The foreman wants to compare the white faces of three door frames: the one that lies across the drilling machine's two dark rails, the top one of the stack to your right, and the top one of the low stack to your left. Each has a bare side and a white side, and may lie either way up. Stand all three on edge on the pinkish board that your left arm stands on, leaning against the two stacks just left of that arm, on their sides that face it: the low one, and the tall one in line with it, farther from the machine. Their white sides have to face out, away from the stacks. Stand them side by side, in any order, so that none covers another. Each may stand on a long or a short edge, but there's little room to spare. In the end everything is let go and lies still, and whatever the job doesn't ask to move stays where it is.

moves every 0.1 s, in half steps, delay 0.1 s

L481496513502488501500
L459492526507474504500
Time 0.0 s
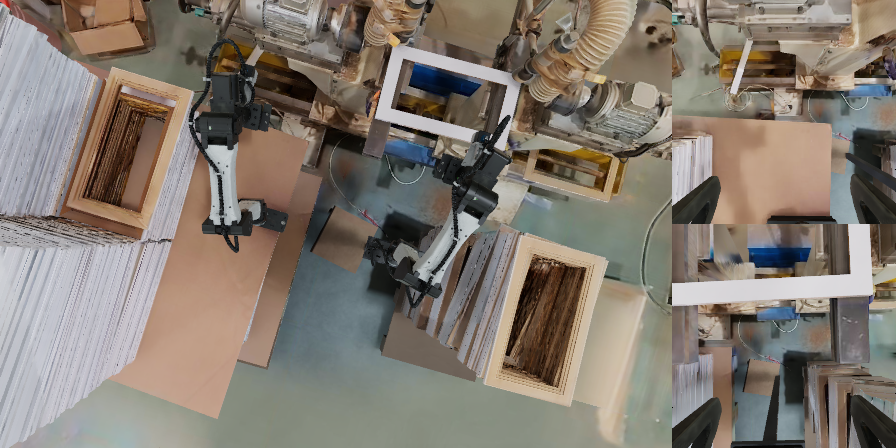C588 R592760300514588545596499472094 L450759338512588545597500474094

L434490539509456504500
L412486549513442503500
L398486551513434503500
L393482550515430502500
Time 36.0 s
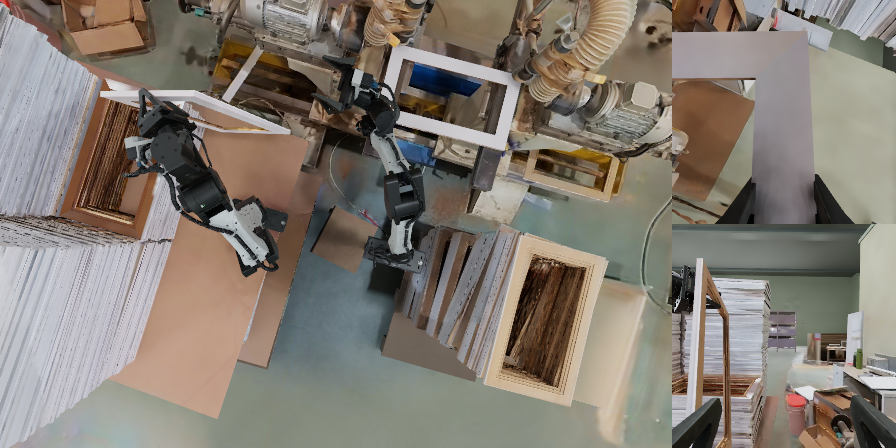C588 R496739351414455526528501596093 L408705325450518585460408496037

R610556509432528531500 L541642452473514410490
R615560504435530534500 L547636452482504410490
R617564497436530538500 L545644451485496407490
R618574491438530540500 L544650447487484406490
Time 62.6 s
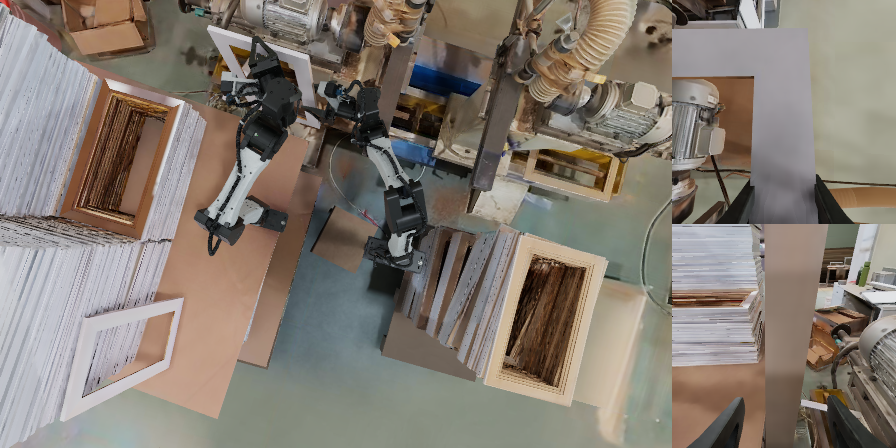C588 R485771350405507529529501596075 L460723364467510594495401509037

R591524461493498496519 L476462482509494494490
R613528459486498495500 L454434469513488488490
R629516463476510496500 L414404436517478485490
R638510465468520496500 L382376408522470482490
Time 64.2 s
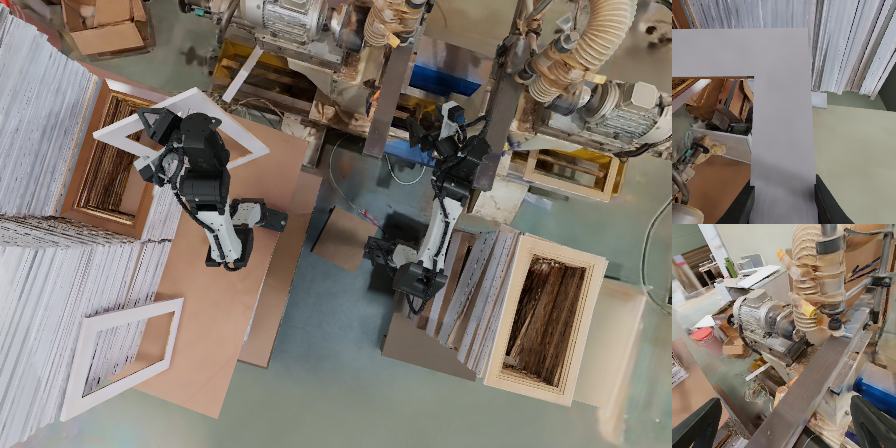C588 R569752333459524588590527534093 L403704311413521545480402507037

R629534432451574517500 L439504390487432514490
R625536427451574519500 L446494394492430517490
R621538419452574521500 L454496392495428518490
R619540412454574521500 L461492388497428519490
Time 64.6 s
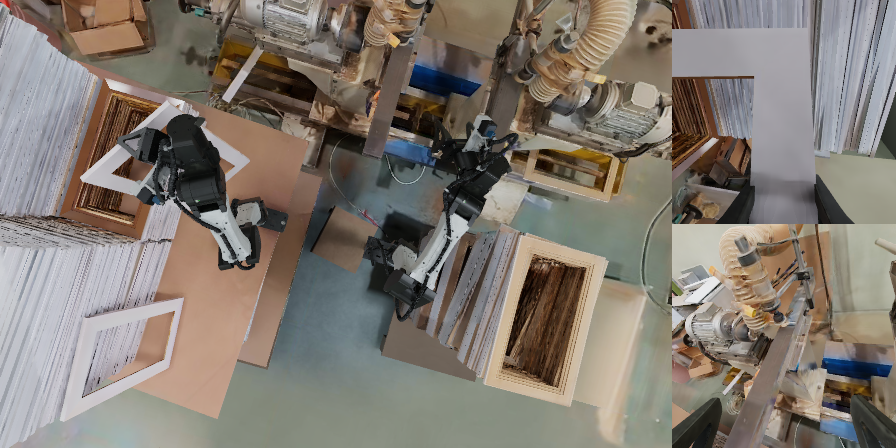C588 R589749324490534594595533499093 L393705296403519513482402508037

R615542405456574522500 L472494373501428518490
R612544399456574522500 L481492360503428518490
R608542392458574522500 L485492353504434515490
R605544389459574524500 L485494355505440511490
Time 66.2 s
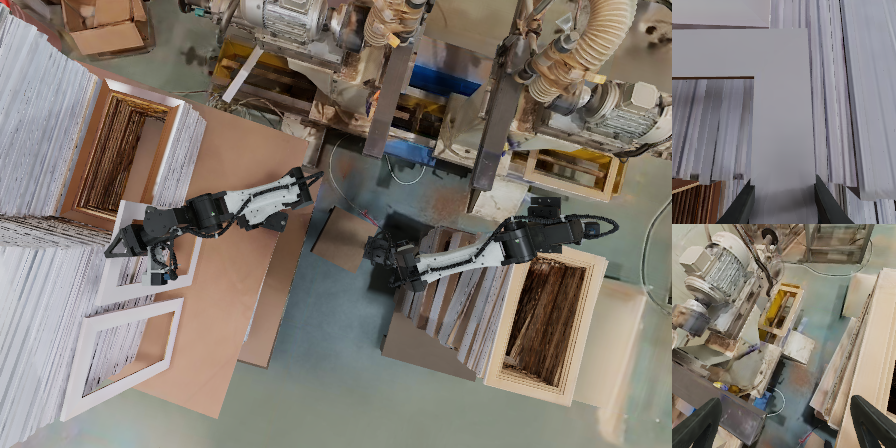C588 R651744258573566517505519402093 L377727240410511458487401503037

R539544361472566526500 L491484513491508506490
R526544381476556525500 L491492511493508504490
R507542426481536522500 L492500508494506502490
R497538459486520518500 L492508508495506497490
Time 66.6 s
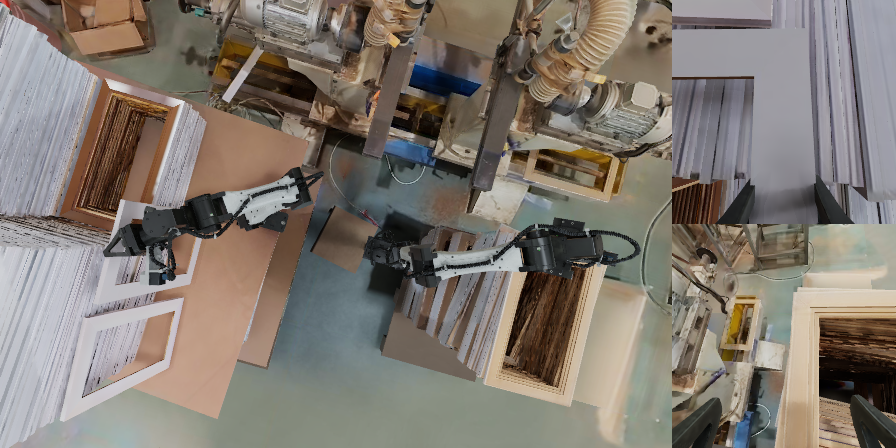C588 R660744242573568494480512403093 L376728240409512460486401502037

R489538476489512520500 L494504508496504499490
R490538480491510519500 L496498507494504502490
R490538478491510519500 L496492507493504504490
R490538480491510519500 L496490507493504504490
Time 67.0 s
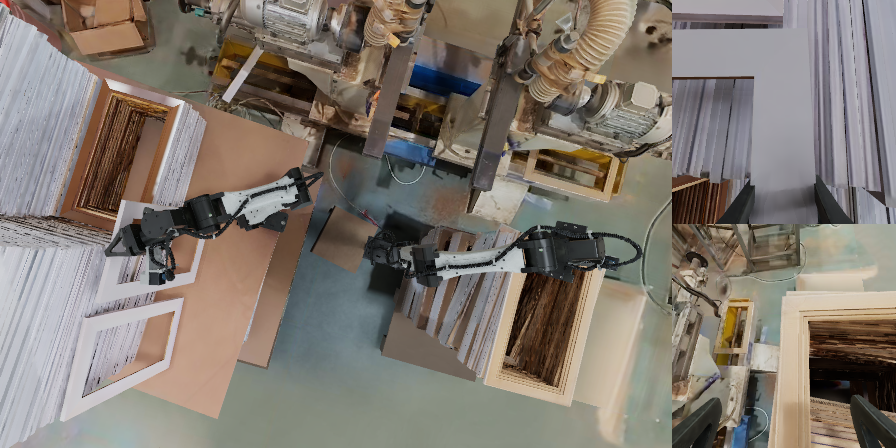C588 R660744241573568493479512403093 L375731240410515460483401501037

R490538480491510519500 L496488507493504504490
R489538482491510519500 L496486507493504506490
R488538480491510519500 L496484507493504506490
R490538480491510519500 L496484507493504506490
R490538480491510519500 L496484507493504506490
R491538482491510519500 L496484507493504506490
R489538482491510519500 L498484509491504506490
R490538480491510519500 L498482507493504506490
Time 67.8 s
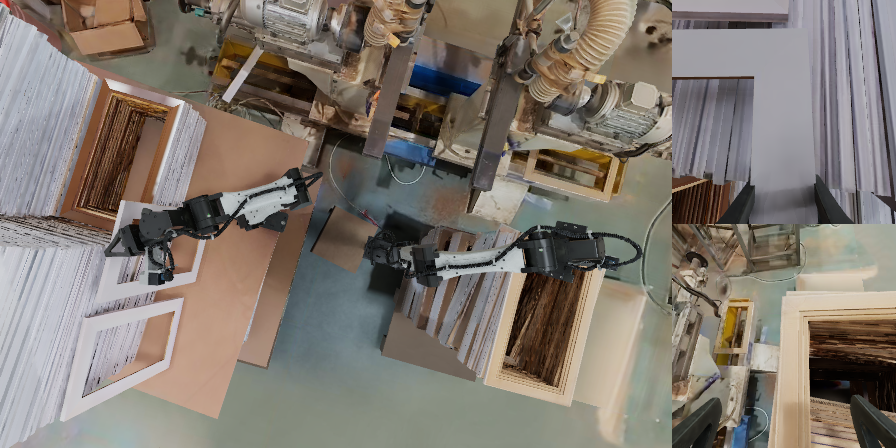C588 R660744241573568493479512403093 L375732241409516461482402501037

R490538480491510519500 L499484504493502506490
R490538480491510519500 L501482502494502508490
R489538482491510519500 L501482502494502508490
R490538480491510519500 L501482502494502508490
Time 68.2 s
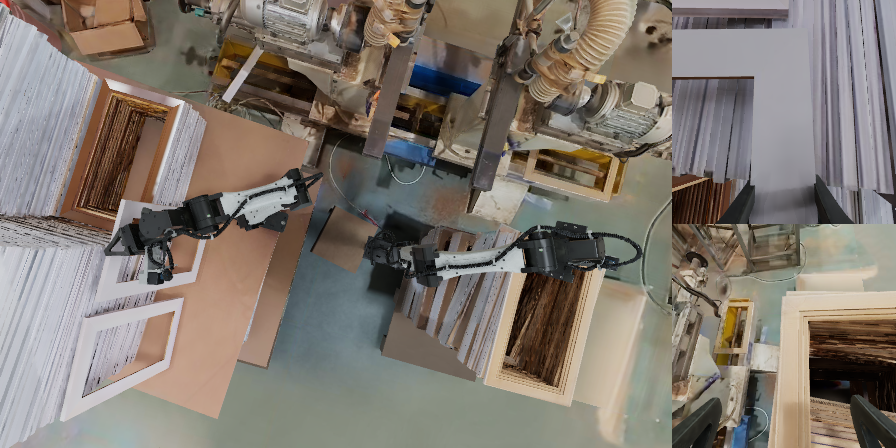C588 R660744241573568492479511403093 L374732241409516461482402501037

R489536482491508519500 L501480502494502508490
R489532482492508517500 L501480502494502508490
R489532484492508517500 L501480502494500508490
R489530484492508517500 L501480502494500508490
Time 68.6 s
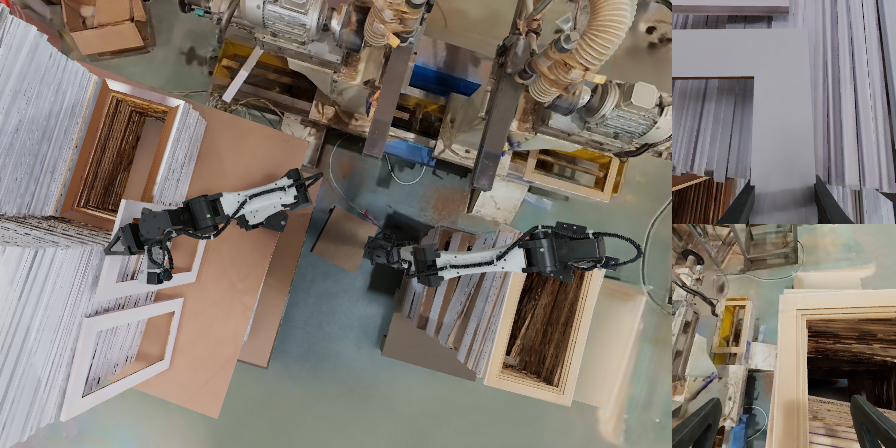C588 R660745241572569491478511403093 L374732241409516462482402502037

R489532484492508517500 L502480499494500508490
R489532484492508517500 L501480502494500508490
R489532484492508517500 L501480502494500508490
R489532484492508517500 L502480501494500508490
R489532484494508516500 L502480499494500508490
R490532486494508516500 L502480499494500508490
R488532487494506516500 L502480499496500507490
R488532487494506516500 L502480499496500507490
R490532486494506516500 L502480499496500507490
R492540488493506521473 L502470499492500517490
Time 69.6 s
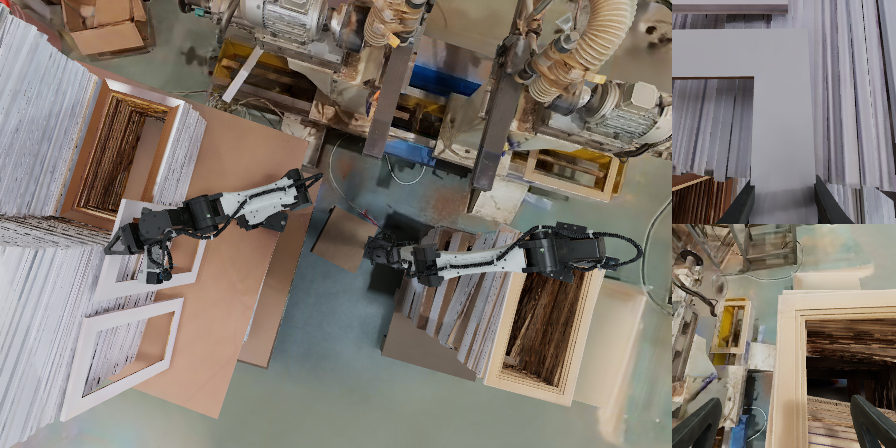C588 R660745241572569491478511403093 L374732241409516462481402502037

R496548486492506525473 L503460497490500525490
R501554487491506527484 L494474493489498522490
R503556487491506527500 L487486491490494517490
R500556485491506527500 L481496491491494513490
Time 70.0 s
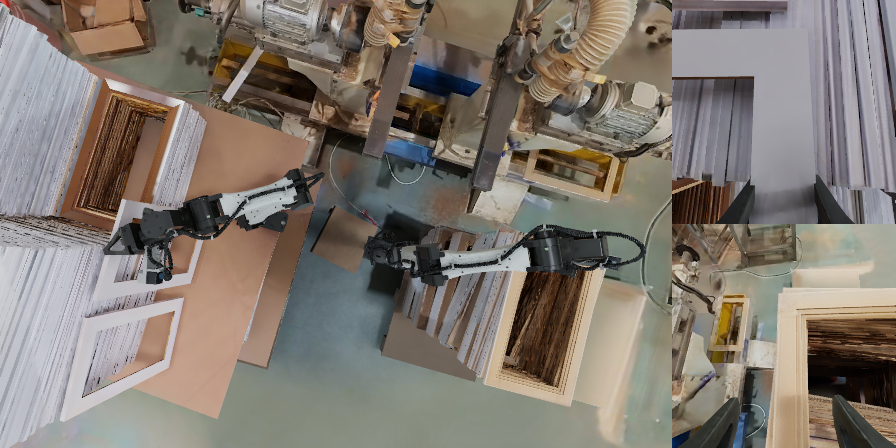C588 R662748241569572491478509403067 L373733241408513462485401504037

R500552485490506525500 L479506491490494509490
R500550485490506525500 L482510495491494506490
R502550485490506525500 L484510496493494506490
R502550485491506527500 L489508497497496503490
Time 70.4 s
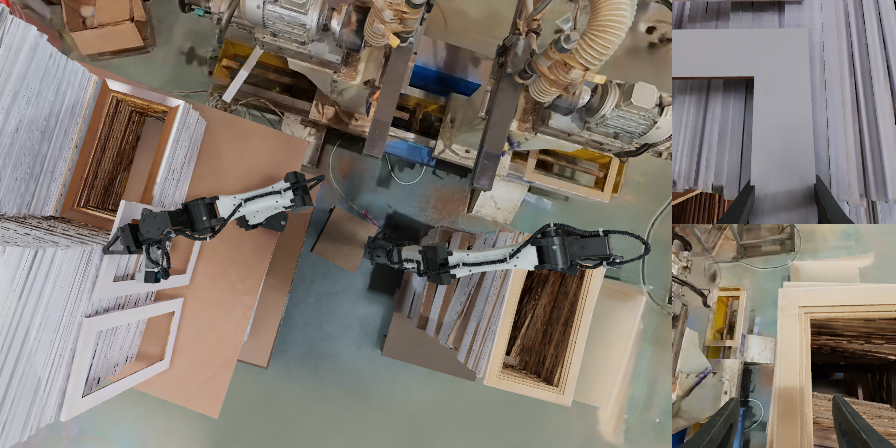C588 R665751241566574490477507403067 L370738241408512462484401506037

R500552484491504527500 L491518498501498498490
R498554484491504527500 L494518500
R498554484491504527500 L494518500
R500554485491504521500 L494518500
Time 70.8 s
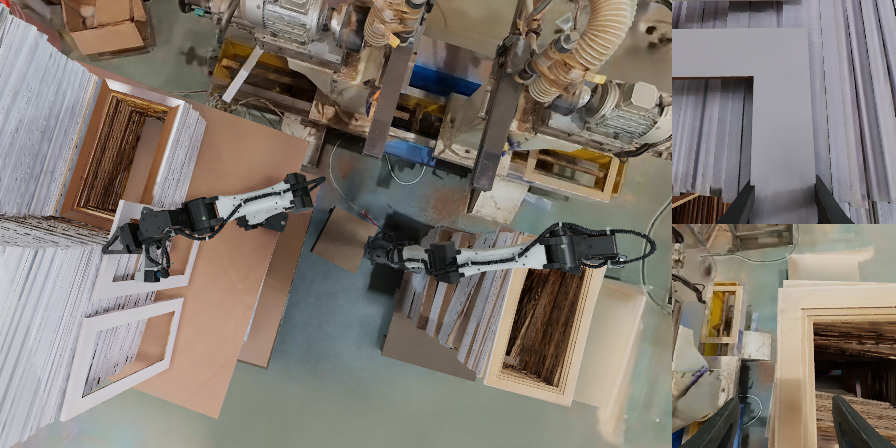C588 R667754241563577489477506403067 L369738241409512461485401506037

R501554487493504512500 L494516500
R496556486493504512500 L494516500
R494552487492504510500 L494516500
R488526487494504508500 L494516500
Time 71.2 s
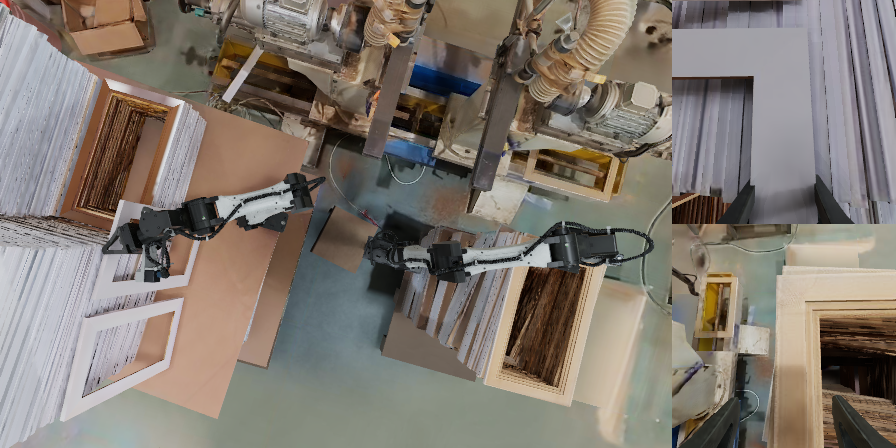C588 R669761241559580489476504403067 L369738241409511461485401506037

R483518484494504508500 L494516500
R479512485494504508500 L496514499
R479512485494504508500 L496514501
R479512485494504508500 L496514501
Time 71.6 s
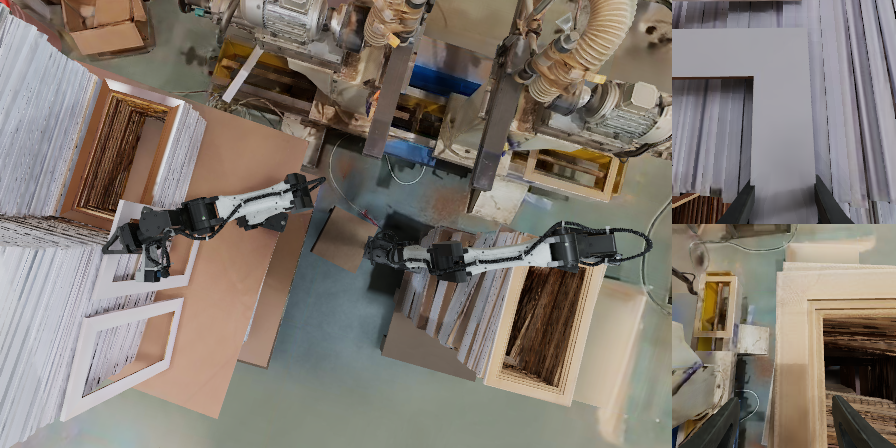C588 R669761241559580489476504403067 L369738241409511461485401506037

R479514485492504508500 L496514499
R481514484492504508500 L496514499
R484512486494504508500 L496514499
R484512486494504508500 L496514499
R484512486494504508500 L496514499
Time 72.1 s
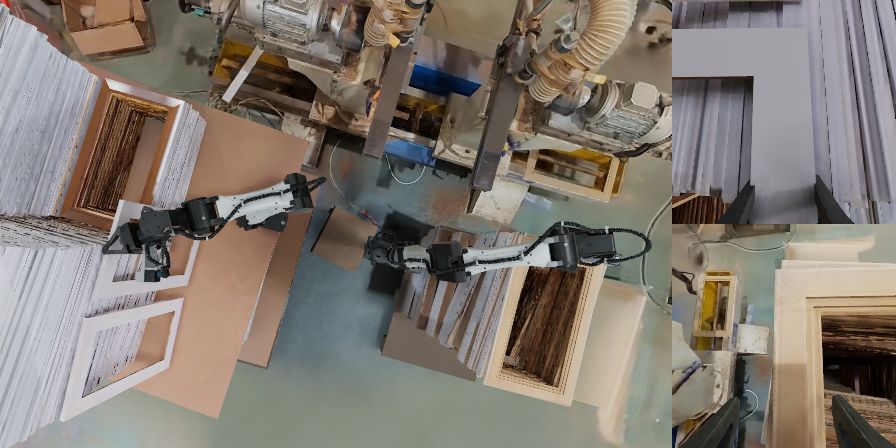C588 R669761241559580488476503403067 L369738241409511461485401506037

R484512486494504508500 L498514499
R484512486494504508500 L498512499
R484512486494504508500 L496514499
R484512488494504508500 L496514499
R485510492496502507500 L498514499
R488508495498502507500 L498514499
R491506496 L496514499
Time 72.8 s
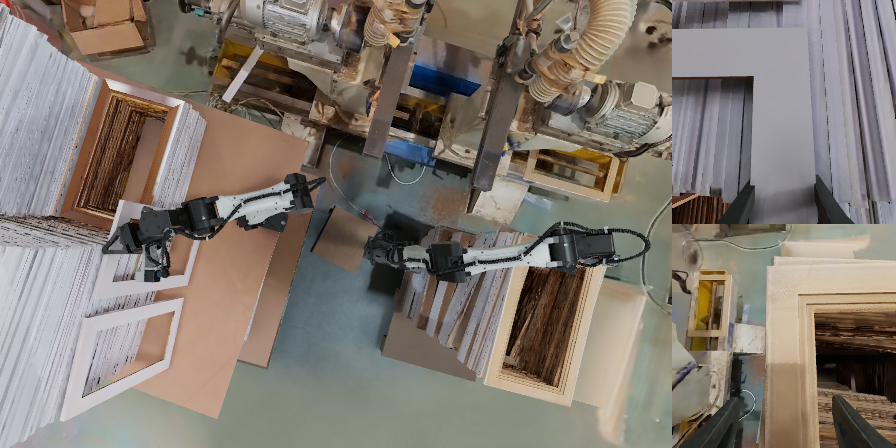C588 R668762240558580486475502403067 L369738241409511461485401506037

R491506496 L496514499
R491506496 L496514499
R493504496 L498514499
R493504498 L496514499
R493504498 L496514499
R493504498 L496514499
R493504498 L496514499
R493504498 L498512499
R494504500 L496514501
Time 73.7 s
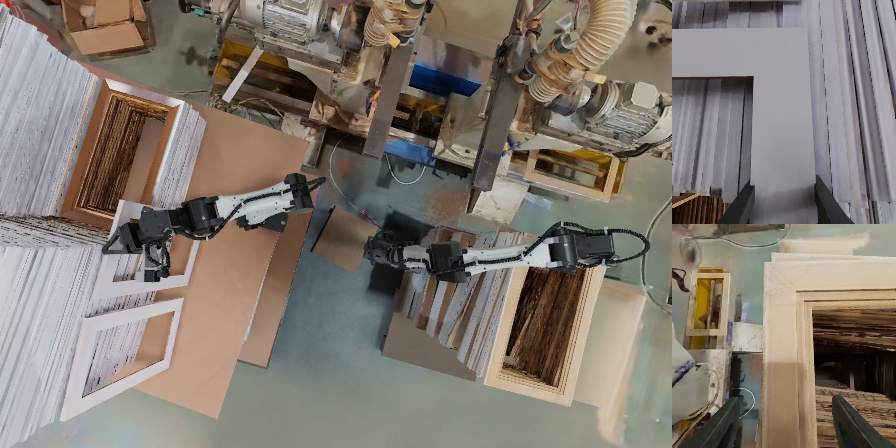C588 R667762240557581486475501403067 L369738241409511461485401506037

R496502499 L496514499
L496514499
L496514499
L498514501
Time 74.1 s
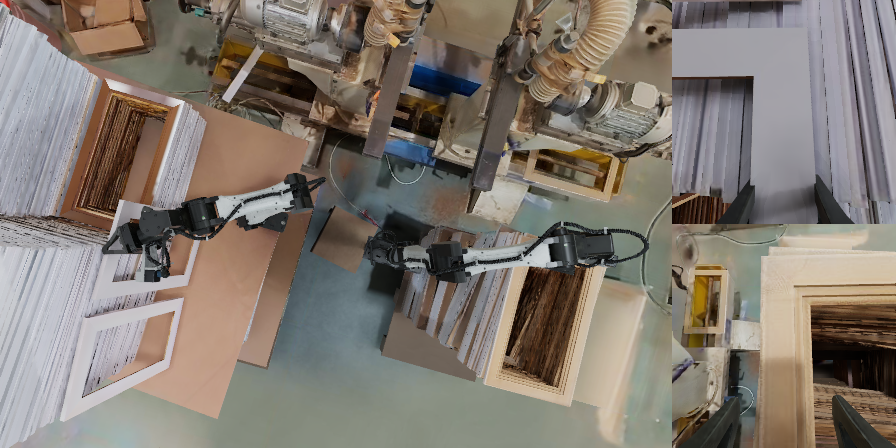C588 R667763240556582485474500403067 L369738241409511461485401506037

R500500500500500500460 L498512501501502496540
R500500500500500500460 L496514499501500496540
R500498500499500498460 L496514499501500496540
R502498499499500498465 L491492506501506504512
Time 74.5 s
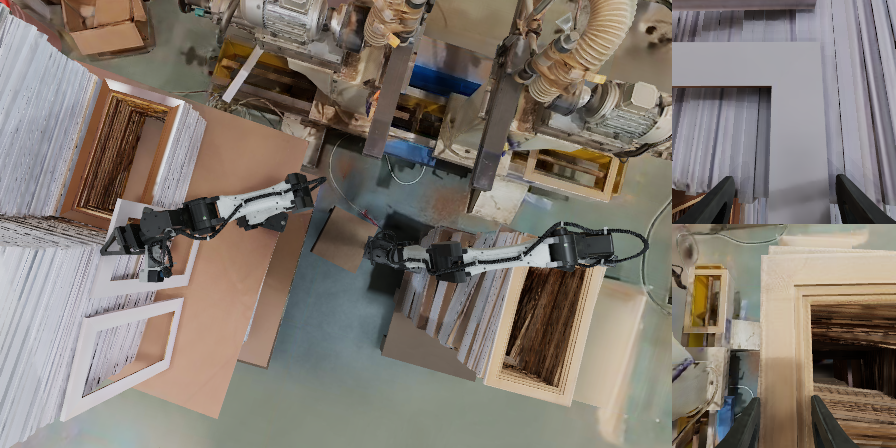C588 R667763240556582486474500403037 L371741240410515458482402505077

R500500500500500500465 L490490509501506504508
R500500500500500500465 L488488509500508506500
L489486511500508506500
L489486511500508506500
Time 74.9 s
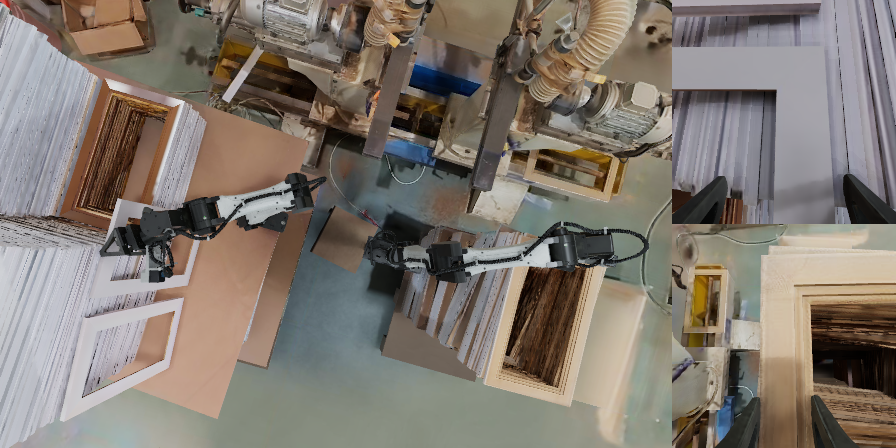C588 R667763240556582486474500403037 L371741240411515457481402504084

L487486512500508506500
R494466493496500499490 L502494514501512504510
R488434487491500498490 L515502519502514501510
R485404481486500495490 L539490523501514502506
R489394476481500493490 L557482526501514502500
R464394504484486488490 L580486520499508498500
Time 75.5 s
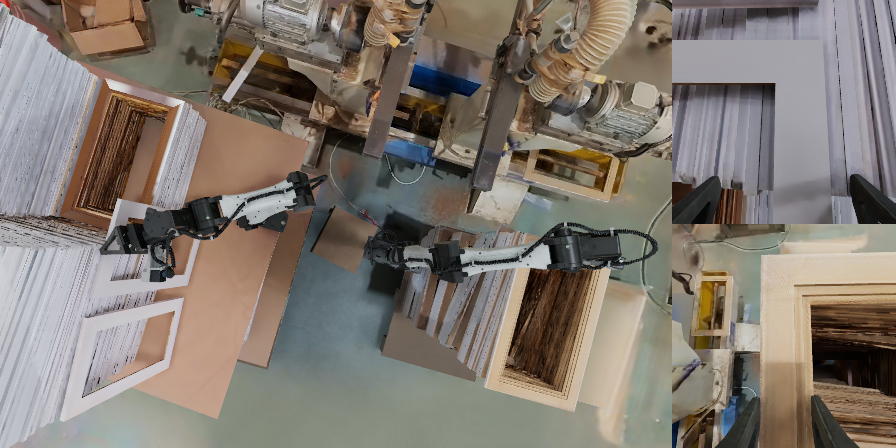C588 R665748239560579487474503403037 L374739242408511462486401506093

R439392533487472481490 L591498515500504492500
R419392559491460473490 L552498531498514469500
R410372580495452460490 L512490553495524450500
R399354585505448449490 L486490576491540436500
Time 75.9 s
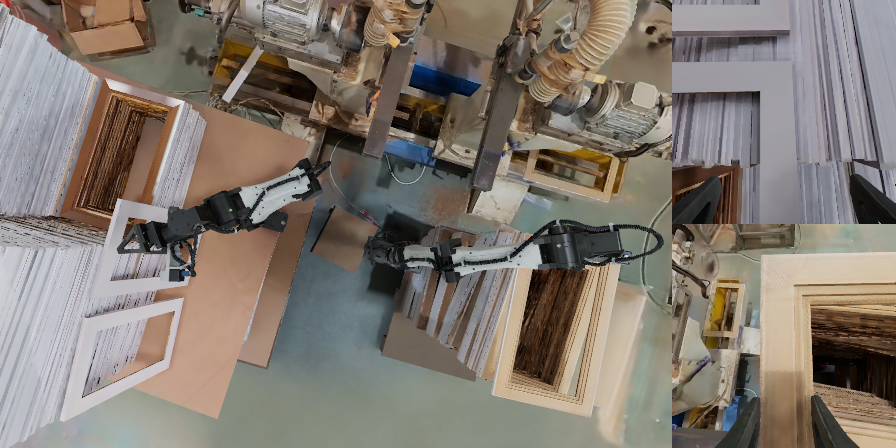C588 R657738245565575492483504401037 L384732243408509462487401509093

R393354581508448446490 L483516581488546426500
R393364581513446449490 L506542575485546423500
R396374584517444450490 L526546580484550428500
R397378588519440449490 L542550586486556433500
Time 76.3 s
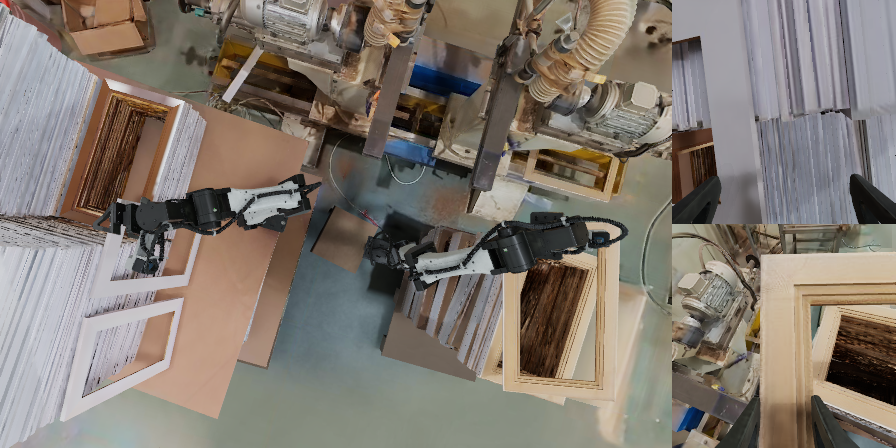C588 R634717258580558518511515402037 L378724256406531485466409524093

R392372589525438446490 L550552594486562440500
R394366589528436445490 L556560601489566445500
R400364591534436443490 L560562606491570451500
R415364600539436446490 L564566607493572458500
